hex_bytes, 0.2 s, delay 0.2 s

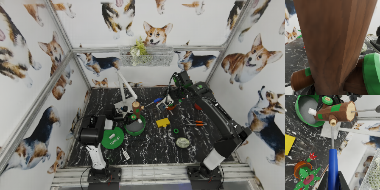R 110 566 473, -57 73 38, -58 -69 44, 15. L -53 762 468, 99 7 14, 14 -1 -99, 51. Camera 893, -1 75 66, 100 1 0

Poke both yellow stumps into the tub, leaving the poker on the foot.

8037FD807800800800FF58008008008008008008F6
